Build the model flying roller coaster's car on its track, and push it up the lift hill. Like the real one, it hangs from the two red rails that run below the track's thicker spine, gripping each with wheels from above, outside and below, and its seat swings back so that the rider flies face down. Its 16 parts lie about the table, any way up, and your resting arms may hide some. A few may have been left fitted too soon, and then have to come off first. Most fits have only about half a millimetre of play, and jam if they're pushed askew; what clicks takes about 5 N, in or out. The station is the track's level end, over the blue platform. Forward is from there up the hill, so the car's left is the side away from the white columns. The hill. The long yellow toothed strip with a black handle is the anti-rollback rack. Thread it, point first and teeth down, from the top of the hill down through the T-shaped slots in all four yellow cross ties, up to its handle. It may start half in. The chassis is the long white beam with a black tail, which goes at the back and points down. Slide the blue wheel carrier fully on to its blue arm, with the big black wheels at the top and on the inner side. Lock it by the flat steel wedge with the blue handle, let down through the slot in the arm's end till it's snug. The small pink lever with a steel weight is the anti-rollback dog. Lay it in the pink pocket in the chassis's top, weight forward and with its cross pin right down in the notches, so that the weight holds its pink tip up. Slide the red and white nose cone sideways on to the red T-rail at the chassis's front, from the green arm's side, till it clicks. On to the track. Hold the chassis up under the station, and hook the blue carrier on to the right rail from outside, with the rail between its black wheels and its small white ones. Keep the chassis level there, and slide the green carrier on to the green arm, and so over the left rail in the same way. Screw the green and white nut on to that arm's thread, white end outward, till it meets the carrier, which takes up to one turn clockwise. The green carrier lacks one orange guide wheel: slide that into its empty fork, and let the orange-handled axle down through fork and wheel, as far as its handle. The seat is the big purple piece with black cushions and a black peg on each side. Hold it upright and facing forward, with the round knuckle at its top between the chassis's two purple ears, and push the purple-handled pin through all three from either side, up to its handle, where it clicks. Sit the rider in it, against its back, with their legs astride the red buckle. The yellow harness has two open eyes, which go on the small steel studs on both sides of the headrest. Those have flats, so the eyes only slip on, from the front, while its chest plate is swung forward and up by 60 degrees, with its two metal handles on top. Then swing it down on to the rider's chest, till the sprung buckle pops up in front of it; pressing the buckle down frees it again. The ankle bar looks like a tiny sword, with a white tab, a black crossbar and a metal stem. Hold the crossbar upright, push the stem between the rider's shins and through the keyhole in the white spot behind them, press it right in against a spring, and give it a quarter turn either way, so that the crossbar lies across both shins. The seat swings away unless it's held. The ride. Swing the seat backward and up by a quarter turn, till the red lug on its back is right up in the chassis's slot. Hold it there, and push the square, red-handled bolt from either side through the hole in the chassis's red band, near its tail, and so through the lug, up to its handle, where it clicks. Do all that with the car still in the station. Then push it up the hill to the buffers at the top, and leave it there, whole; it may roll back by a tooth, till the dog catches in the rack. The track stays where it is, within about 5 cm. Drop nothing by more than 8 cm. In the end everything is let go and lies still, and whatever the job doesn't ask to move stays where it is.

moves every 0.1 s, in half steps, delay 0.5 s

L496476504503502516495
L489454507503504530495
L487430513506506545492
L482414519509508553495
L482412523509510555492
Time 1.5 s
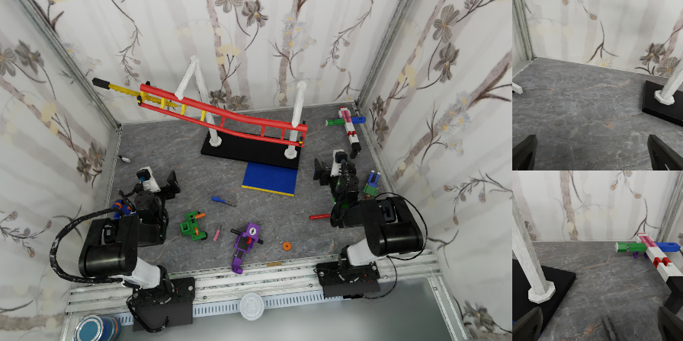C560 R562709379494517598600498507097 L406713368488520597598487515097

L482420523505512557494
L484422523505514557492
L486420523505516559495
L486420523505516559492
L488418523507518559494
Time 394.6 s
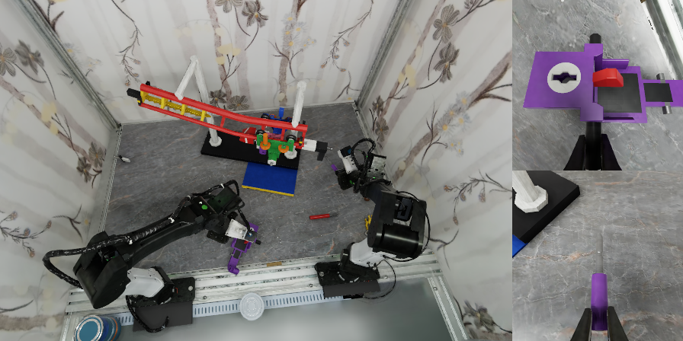C560 R573727376471569567591499541015 L474723315525596508461517410014

L513466507505500490490
L513466507505500490490
L513466509505500490490
L513466509505500490490
L513466509505500490490
L513466507505500490490
L513466507505500490490
L513470507505500490490
L510474505503500492490
L510476505503500492490
L510476505503500494490
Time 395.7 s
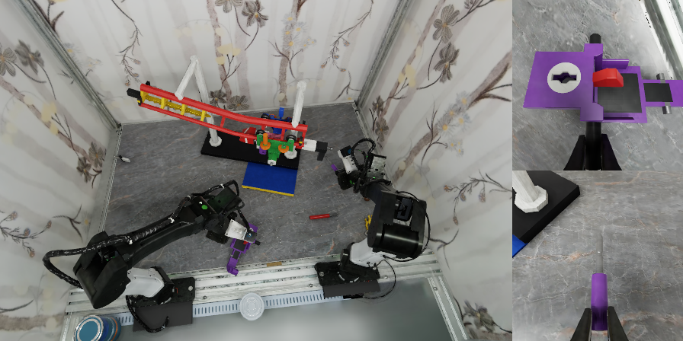C560 R573727376471569567591499541015 L473723315525597508461517410014

L510476505503500492490
L510476505503500492490
L510478505503500492490
L510478505503500494490
L510478505503500492490
L515478511493490485490
L520480520484480477490
L528482525475472470490
L534484529469464465490
L542486528467464463490
L546482526467464461490
L548478528467464459490
L548478530467462459490
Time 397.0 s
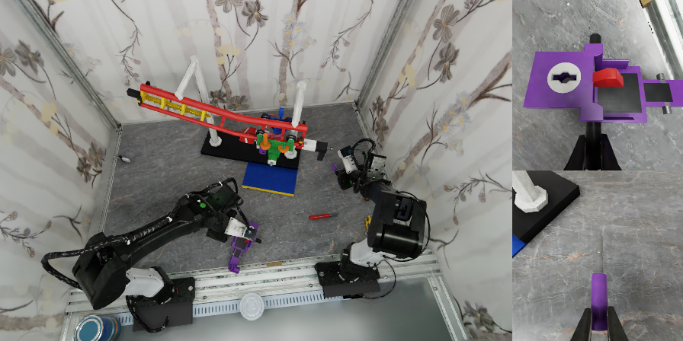C560 R573727376471569567591499541015 L474721317528596506465517408014

L547476532468462457490
L547476532466462457490
L545476532466464457490
L546478530466464457490
L544478530466464457490
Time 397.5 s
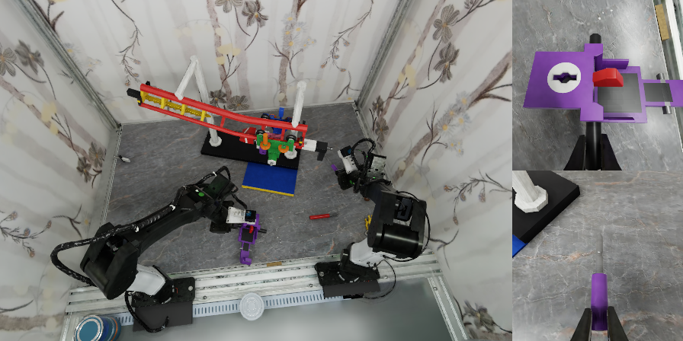C560 R573727376471569567591499541015 L477723321543590496491500400014

L542478528464464457490
L538484525461464458490
L536486525461464458490
L536484527463466459490
L536482529464466457490
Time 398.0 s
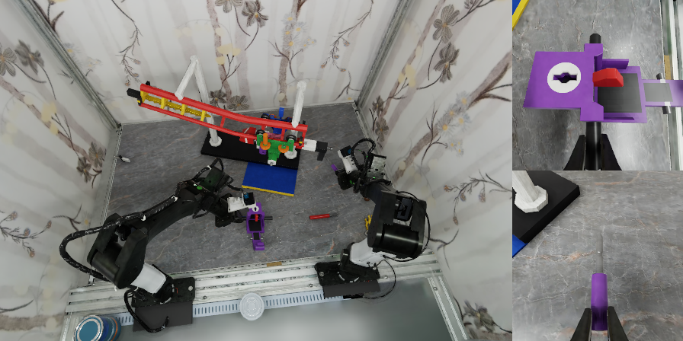C560 R573727376471569567591499541015 L482722327559580494513482402014

L535478531466466457490
L535478533466466457490
R483486486501504516490 L535474535468466457490
R466472475499510530490 L535472537470466457490
R449460463498512544490 L533470539470466455490
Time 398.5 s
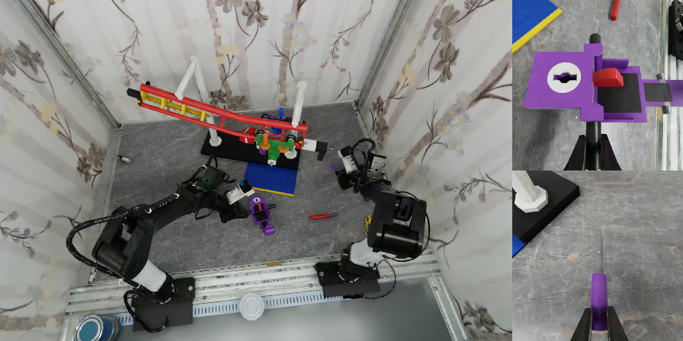C560 R573727376471569567591499541015 L487723332573568494531459414014

R441448461500514550490 L533468541472466455490
R435450458497514554490 L530466543474466456490
R434456456493516556490 L530464543476466456490
R436458456493518558490 L530460543478466456490
R437456458493520556490 L530458545478466458490
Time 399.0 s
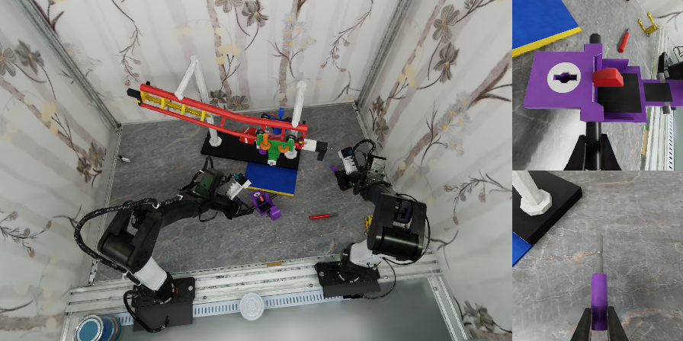C560 R571725373468566568593507537015 L491725336584554501541436435014

R439456461495520556490 L528458547480464458490
R441452465495522556490 L528458547482464458490
R443452469495524554490 L528460543481464460490
R444452469495524554490 L526458544481462460490
R448454471495528552490 L524454546483460460490
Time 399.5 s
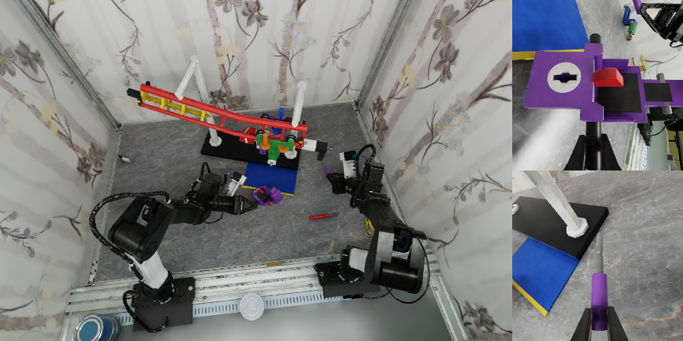C560 R560716365456555571589536527015 L494726342591540511542417462014

R452456474495532552490 L522454546484460458490
R450454478493536552490 L518456546484458458490
R454452480493538552490 L518458546481458460490
R455452484495540552490 L516456546483458460490
R461454489496544550490 L514454545483458460490
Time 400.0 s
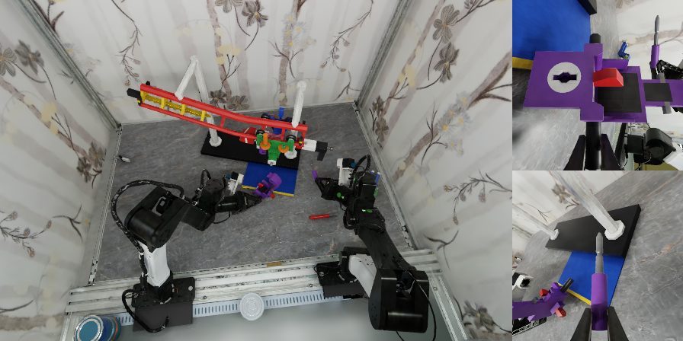C560 R546708356447542574575563518015 L498727347592530525534407489014

R484464501497542538490 L508460541489468467490
R485460507499542538490 L505454535494474473490
R481452508500544540490 L503450530496480478490
R474450504505536537490 L502448526500484482490
R468442503505536539490 L502452522503488484490
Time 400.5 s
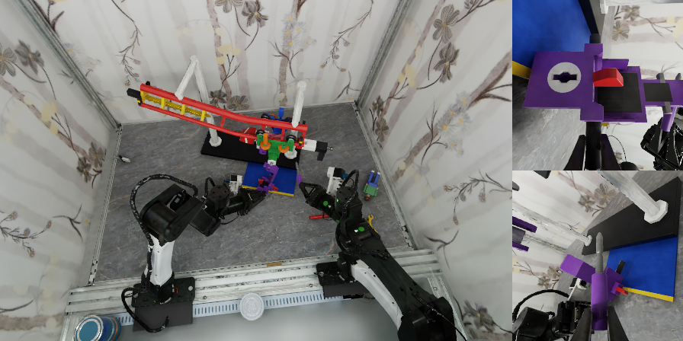C560 R530700347442528577554583510015 L502727352588522542519402511014

R469426509508540543490 L502454518507490487490
R457414506510536547490 L503454516509492489490
R451408506510532549490 L503456516509494489490
R453406508510532551490 L501456516509494491490
R455412506510530547490 L501456514511496491490
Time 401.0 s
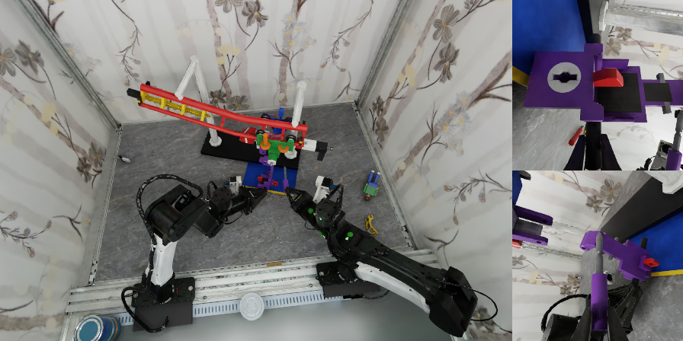C560 R520699342447525581541591499015 L503725355585519549510403521014

R471422506508526541490 L501456514511496491490
R479432506507522537490 L503456514511496491490
R483440507505518531490 L503456514511496491490
R480448504506514527490 L501456514511496491490
R480454502504512522490 L501456514511496491490
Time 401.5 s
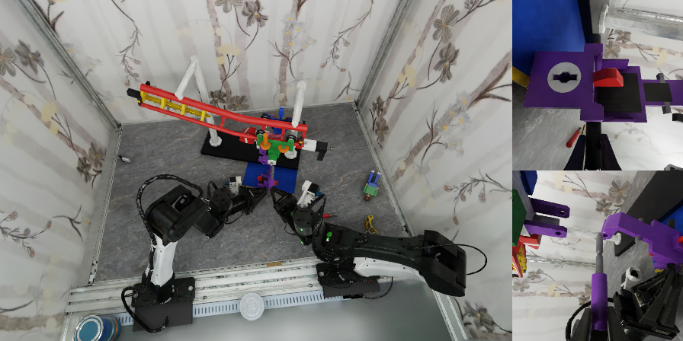C560 R505691340452516586525597496015 L503725355585519550509403522014

R486460503504510520490 L503456514511496491490
R490462503502510518490 L503456514511496489490
R492466501503510516490 L503456514511496489490
R490468501503508514490 L503456514511496489490
R488472501503508514490 L503456514511496489490
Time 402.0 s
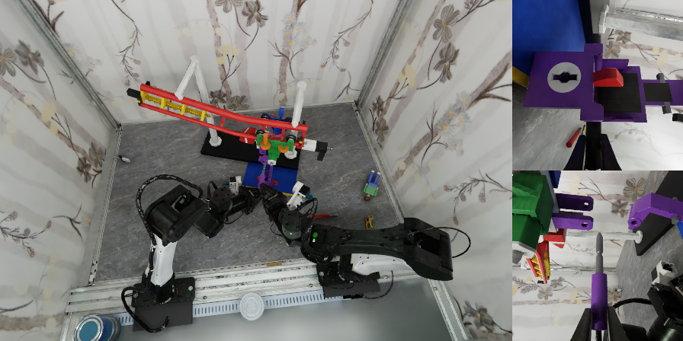C560 R499685340455508589512599497015 L503725355585519550509403522014

R490474501503508512490 L503456514511496489490
R494476501501508510490 L503456514511496491490
R500476502501506510490 L501458512513496491490
R504478502501506508490 L501462508511498493490
R504482502501506506490 L501470506511500493490
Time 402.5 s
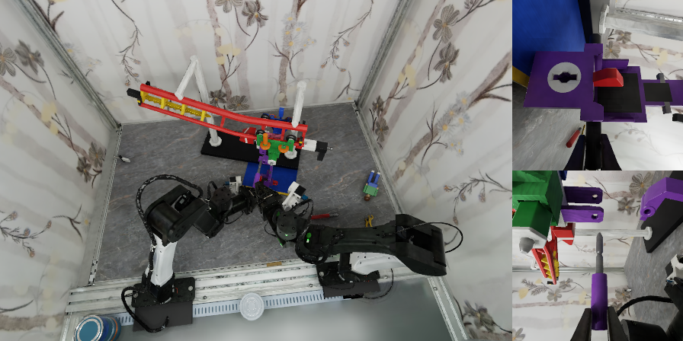C560 R495682339456505590506600497015 L503725355584519550509403522014

R506482503501506506490 L502474504508500495490
R506482503501506506490 L502474504508500495490
R504482502501506506490 L502474504508500495490
R504482502501506506490 L502474504508500495490
R504482502501506506490 L502474504508500495490
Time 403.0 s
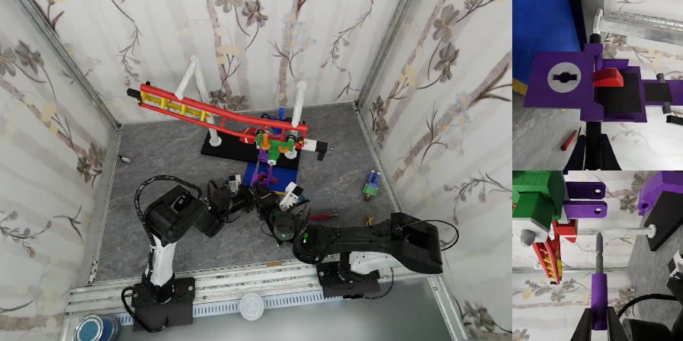C560 R494681339456504590503600497015 L503723357584517552507403521014

R504482502501506506490 L502476504508500495490
R504482502501506506490 L502480504508500495490
R504486502501504506490 L502486504506500497490
R504492502 L502492502
R502496500 L502494502
L500496500
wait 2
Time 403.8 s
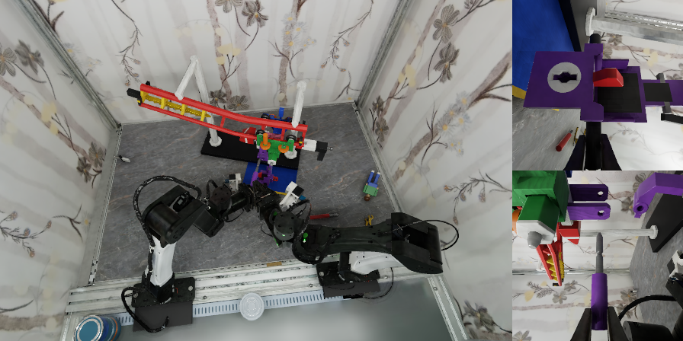C560 R494679339458502591501600498015 L503720357584514552505402518014

hold
hold
hold
hold
hold
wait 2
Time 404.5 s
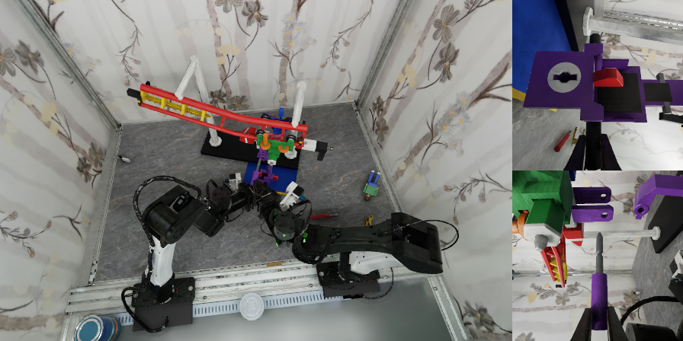C560 R494679339459502591500600498015 L503720357584514552505402518014

hold
L502496502
L502490504504500500490
L501484506
L503480508506500501490
L505478508
L505480508504498502490
L503492506
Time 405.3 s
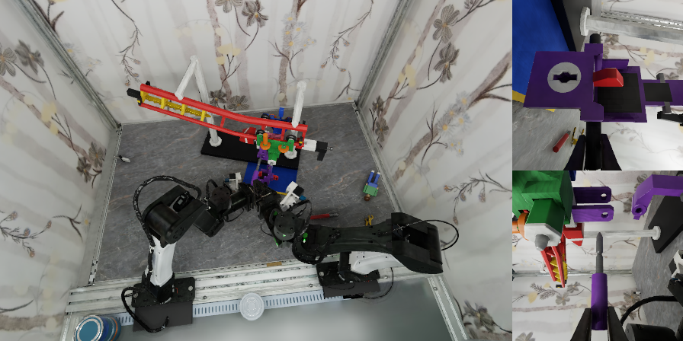C560 R494679339459502591500600498015 L503719357584513552504401517014

L502504504
L502512504495500506490
L502516504495500506490
L502514502495500506490
L502514502496500504490
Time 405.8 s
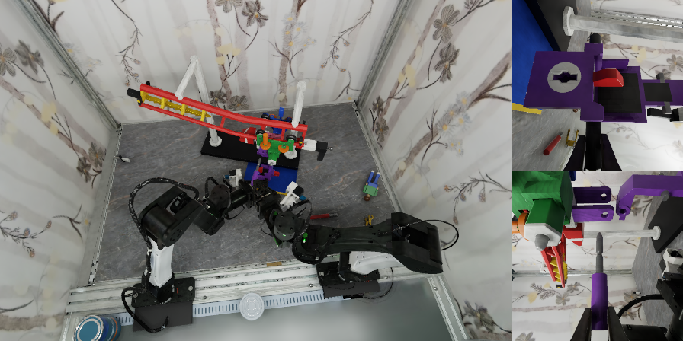C560 R494679339459502591500600498015 L504713358584508553502401511014

L502514502496500504490
L502514502496500504490
L502514502496500504490
L502514502496500504490
L502514502496500504490
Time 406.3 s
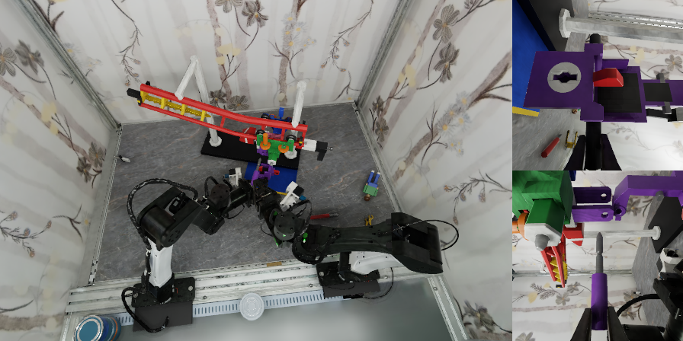C560 R494679339459502591500600498015 L504713359584508554503401511014

L502514502496500504490
L500514502496500504490
L500512502496500504490
L500512500
L500508498
L500506500
L500506500
L500504500
L500504498
L500504498
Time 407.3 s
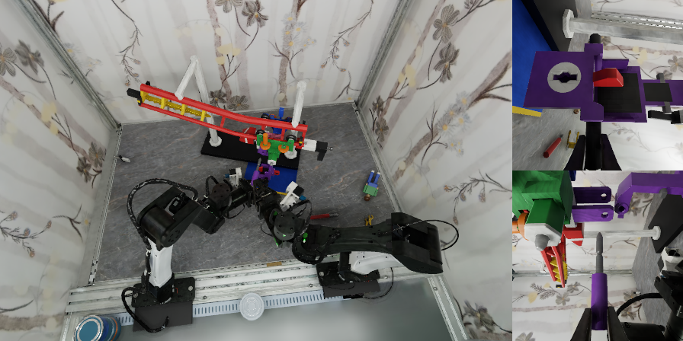C560 R494679339459502591500600498015 L504714359584510554504401512014

L500504498
L500504498
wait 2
L500500500
L500494500
L500490500
L500482500502500500490
L500478496
L501476494
L499480492
L497486490
L497490490
